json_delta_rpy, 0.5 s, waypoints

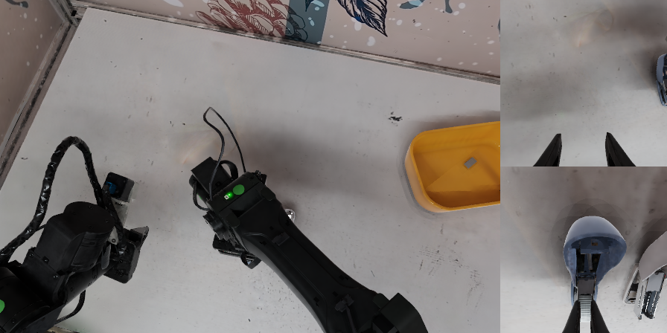R 274 28 30, -5 -7 -100, 1 -100 7, 11. L 245 219 133, 57 -10 -82, -17 -99 1, 44. Camera 157 5 760, 35 7 -93, 21 -98 0

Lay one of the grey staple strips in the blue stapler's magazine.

{"right": {"position": {"x": -1.1, "y": 1.4, "z": 5.7}, "rotation": {"roll": -2.2, "pitch": -0.4, "yaw": 0.8}, "grip": 0.05}, "left": {"position": {"x": 0.0, "y": -0.6, "z": 0.8}, "rotation": {"roll": 0.2, "pitch": -0.1, "yaw": 0.3}, "grip": 0.45}}
